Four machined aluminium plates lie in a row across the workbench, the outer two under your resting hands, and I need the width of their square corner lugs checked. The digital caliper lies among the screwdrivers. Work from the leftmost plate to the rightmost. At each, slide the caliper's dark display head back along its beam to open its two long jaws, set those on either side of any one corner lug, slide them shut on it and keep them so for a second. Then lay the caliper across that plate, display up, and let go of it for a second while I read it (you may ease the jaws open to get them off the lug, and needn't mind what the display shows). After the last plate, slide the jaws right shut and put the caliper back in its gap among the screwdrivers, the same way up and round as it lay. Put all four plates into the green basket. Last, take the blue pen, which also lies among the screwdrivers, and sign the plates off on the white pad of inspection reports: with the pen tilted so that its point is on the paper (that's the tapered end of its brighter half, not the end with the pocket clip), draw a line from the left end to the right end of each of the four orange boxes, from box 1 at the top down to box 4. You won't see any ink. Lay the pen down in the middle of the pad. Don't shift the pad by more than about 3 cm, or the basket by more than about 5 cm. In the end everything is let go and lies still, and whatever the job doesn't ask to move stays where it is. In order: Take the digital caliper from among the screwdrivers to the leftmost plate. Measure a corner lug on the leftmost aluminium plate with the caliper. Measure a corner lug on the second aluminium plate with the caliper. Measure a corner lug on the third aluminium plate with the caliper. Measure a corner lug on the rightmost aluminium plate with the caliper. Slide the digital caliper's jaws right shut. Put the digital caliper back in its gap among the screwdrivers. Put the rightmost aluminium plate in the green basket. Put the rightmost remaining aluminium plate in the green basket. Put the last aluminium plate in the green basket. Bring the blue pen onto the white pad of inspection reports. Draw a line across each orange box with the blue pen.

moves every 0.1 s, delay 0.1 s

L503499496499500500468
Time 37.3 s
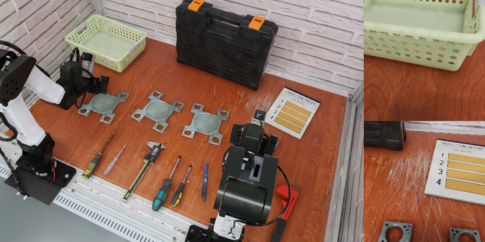C553 R563702391539539583592493460091 L417706459520545587597504476092

L505498492497500501468
L512495481494501501483
L518489471491501502500
L523487460487501503500
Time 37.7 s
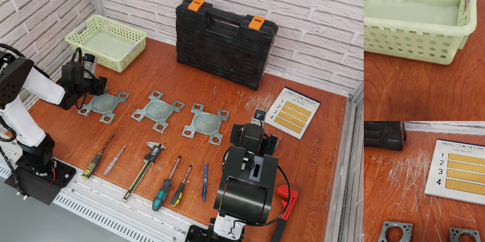C553 R563702391539539583592493460091 L420706455522548585596504473061

L524490453483500504500
L525495447479498506500
L523500442476497508500
L524505434473497511500
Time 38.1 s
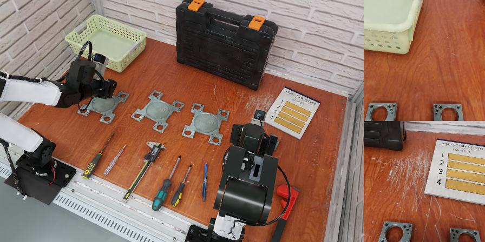C553 R563702391539539583592493460091 L434699441528558577594501465061

L523506428472497513500
L523508424472496514500
L522511423472496516500
L520517424472495517500
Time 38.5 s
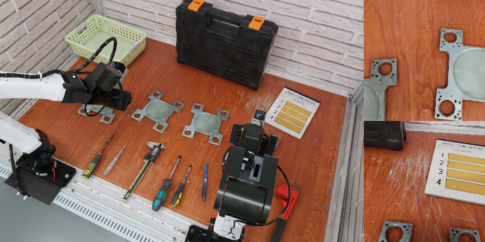C553 R563702391539539583592493460091 L451697419529577557590497457061

L519518425473495518500
L521519426474496517500
L523519426475497516500
L520519434477497514500
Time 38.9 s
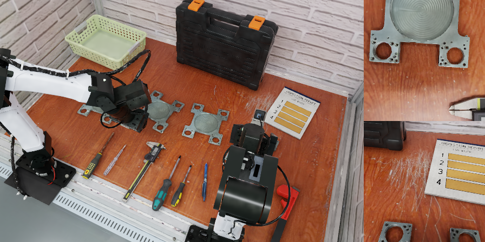C553 R563702391539539583592493460091 L465702395519592534589499454061

L516517441480497513500
L507511458485497511500
L502507471489497509500
L495503484493497507500
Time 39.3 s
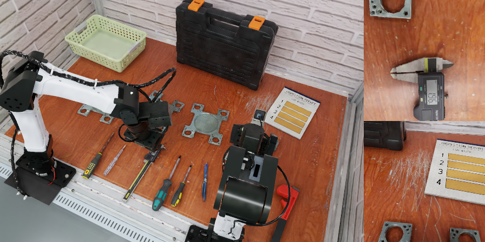C553 R563702391539539583592493460091 L474707378512598516588497453061

L492501493496497506500
L490501497498498505500
L491500498499498505500
L492500499500499505500
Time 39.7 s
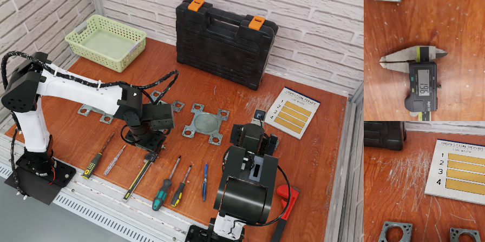C553 R563702391539539583592493460091 L475707375510599511589496455061

L492500499500499505500
L493501499500499504500
L495501499
L497500500
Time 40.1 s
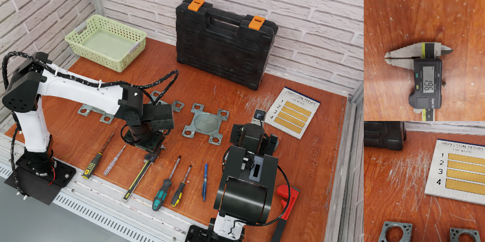C553 R563702391539539583592493460091 L473707375507599511590499456061

hold
hold
hold
hold
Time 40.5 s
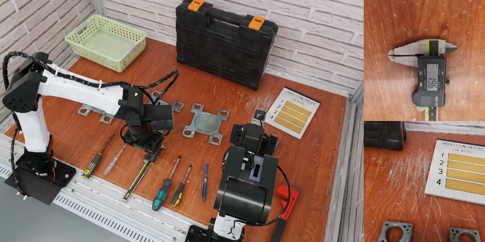C553 R563702391539539583592493460091 L472707375505599511590500456061

L501507500
L502513499
L502525498
L501535497
L499534498
L502527500
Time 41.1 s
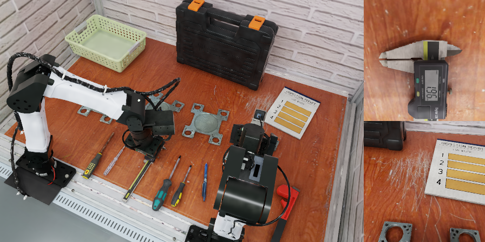C553 R563702391539539583592493460091 L472714374504599511590501456061

L504514501501501497500
L504507501501501497500
L501505501
L498505501
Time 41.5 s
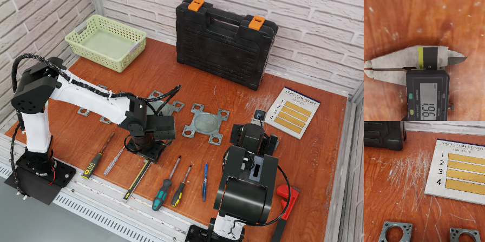C553 R563702391539539583592493460091 L474718374506599511590500456061

L497505501
L496505501
L497503501
hold
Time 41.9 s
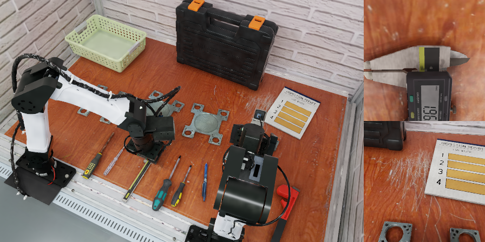C553 R563702391539539583592493460091 L473719374506599511590500456061

hold
hold
hold
hold
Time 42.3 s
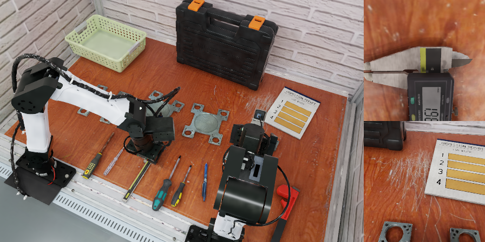C553 R563702391539539583592493460091 L473719374506599511590500456061

L500499500500500500461
L500499500500500500461
L500499500500500500479
L499499500500500500485
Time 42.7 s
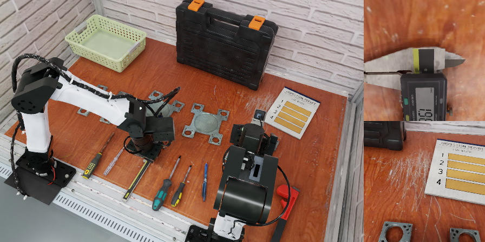C553 R563702391539539583592493460091 L473719374506599512590500455037

L499499500499500500485
L499499500499500500485
hold
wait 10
R500500500500500500468 L500491499
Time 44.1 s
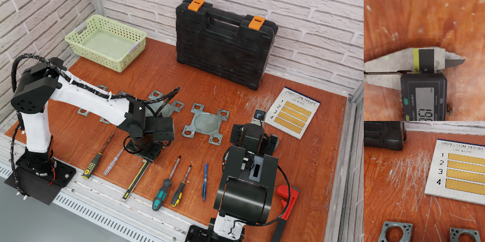C553 R563702391539539583592493460091 L473719374506599511589500455037

R500500500500500500468 L500484499
R500500500500500500482 L494467504500506500490
L492451509501513498490
R494499500499497500500 L482454520502527497490
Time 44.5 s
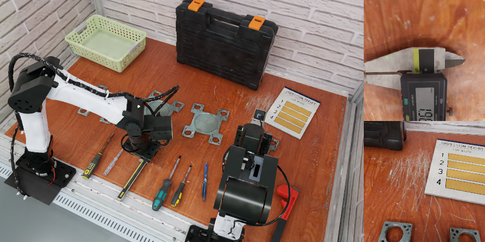C553 R563702391539539583592493460059 L470716374503599510588502452037

R487498499499494501500 L473465529502538497490
R468496498497484502500 L463483534502545499490
R450493497496475502500 L459495533502549502490
R429495496493464503500 L463498530502551501490
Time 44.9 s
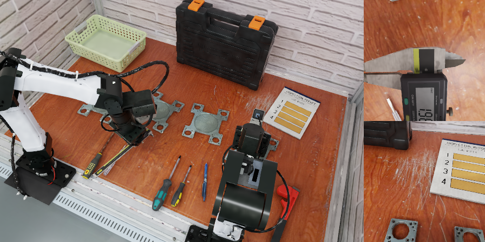C553 R559700391533540585594494466059 L459705383510599508570499429037

R417499494489458503500 L467496528502552499490
R409505491486454502500 L467496526502551498490
R407505490485453501500 L465497525502550498490
R407502491487452500500 L461501521502548498490
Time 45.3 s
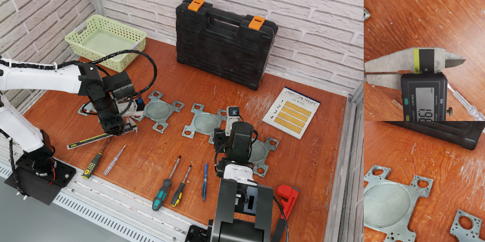C553 R535698390497546589600495505059 L445704392510599503534500406037

R409500490488452499500 L458503518501546498490
R410501488488452498500 L456504515501544498490
R411504486488452497500 L456504514501543498490
R413506485489453496500 L461511511501540498490
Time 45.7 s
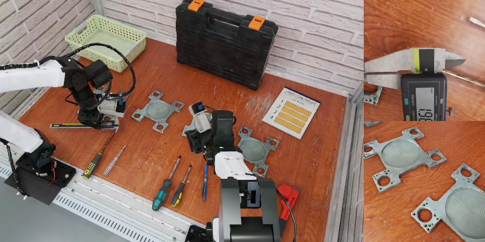C553 R507698388459556572586497551059 L428705399510599499498499400037

R416506484490454495500 L466518509501537498490
R428505485492460495500 L482528505500528497490
R439504485494465496500 L496533505501519496490
R459503486495474497500 L507528507502512495490
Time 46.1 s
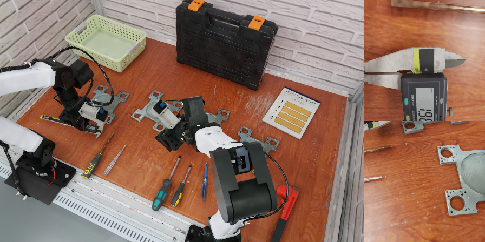C553 R482700386437564543555499583059 L415712399508599494471497404037

R472503488496481498500 L511522510503507495490
R485501490497488499500 L512511512504504495490
R491500492498492501500 L511505511503502496490
R494499494498495501500 L509502508502501497490
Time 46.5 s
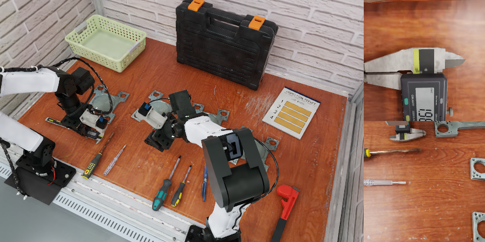C553 R474701384433568530541499591059 L415718399509599494464498407037

R494498495498496502500 L508502506501501497490
R494498496498496502500 L507502505
R494498496498496502500 L506502504
R495498497498497501500 L505501503
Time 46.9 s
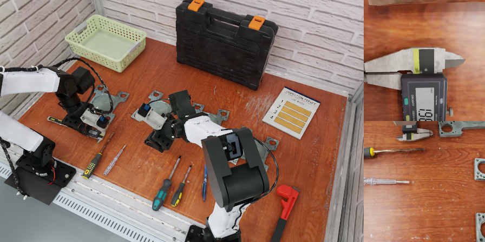C553 R473701384432567529539500592059 L416719401510599495464500407037

R496498498 L504500503
R498499498 L503500502
L502499502
hold
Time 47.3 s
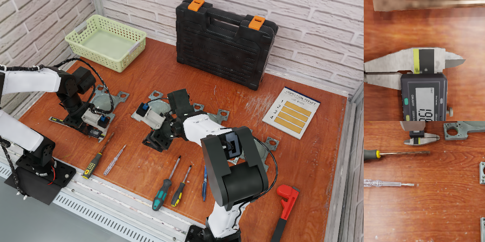C553 R472700383431567526537502593059 L417719401512599495463500407036

L501499501
hold
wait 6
L501499501500500500516
L501499501500500500516
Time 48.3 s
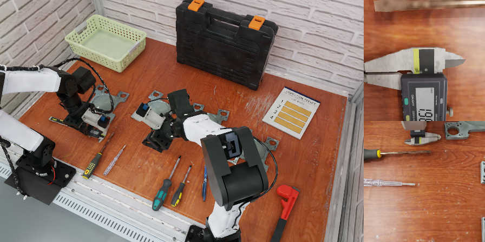C553 R472700383431567526537502593059 L417719401512599495463500407037

L500499501500500500513
L498501499
L498502498
L498502498
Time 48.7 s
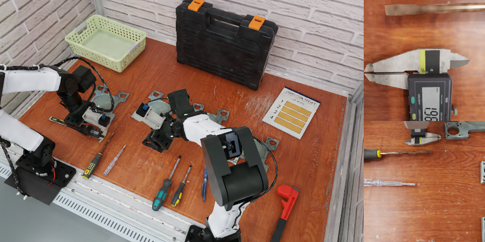C553 R472700383431567526537502593059 L417719402513599496463501407051

L498493498
L498485498
L493474500499487501500
L488466502500474502500
L479474503499455503500
L471487503497440504500
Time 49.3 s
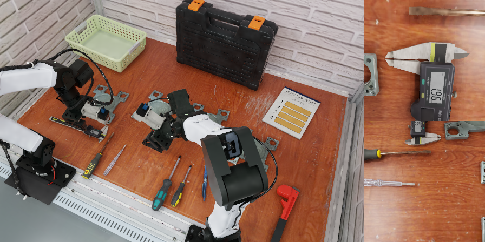C553 R472700383431567526537502593059 L417711403514599499474503403051

L466498504495430505500
L465502505495425506500
L465504504495423506500
L465505505495422505500
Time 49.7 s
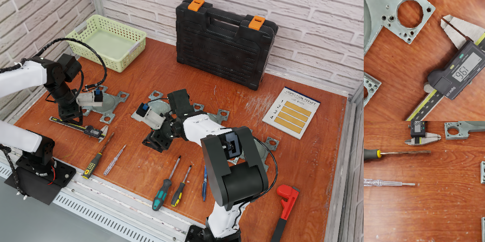C553 R472700383431567526537502593059 L409709406511599504537499407051

R492501503 L465504505495421505500
R484503506 L465504506496421505500
R463505514501500500500 L465504506495421504500
R446503522 L465504506495421504500
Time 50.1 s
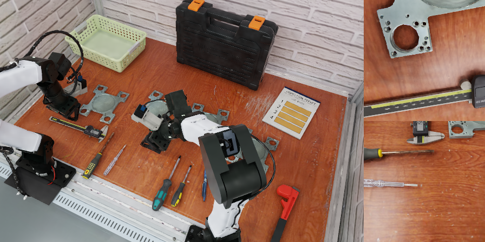C553 R469703383431568524535503593059 L400709409506600505590497457051

R430501531504502502500 L466502508495421503500
R424501535504503502500 L467500510496421503500
R423501538504504502500 L468499511497423503500
R424502538504505502500 L469499510497425503500
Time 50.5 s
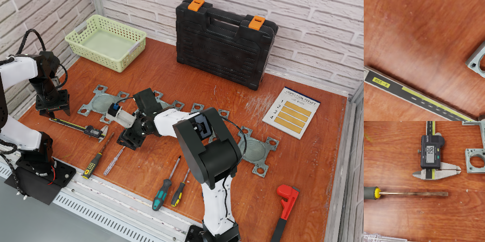C553 R447707388431569521532502595059 L391711412504600501595496532051

R436501533503505502500 L473499507498436503500
R446501527502505502500 L476499506498445503500
R464499520502505501500 L481499504499457502500
R476499515501505500500 L484499504499464502500
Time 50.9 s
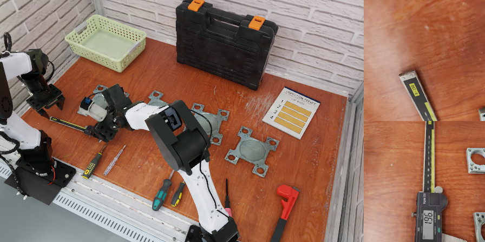C553 R425709397429567524532500595059 L384711414504600500560498580051

R489499509500504500500 L489499503500476503500
R495500506499503500500 L492499502500485503500
R499500504 L494499501500491503500
R499499503 L494499501500494503500
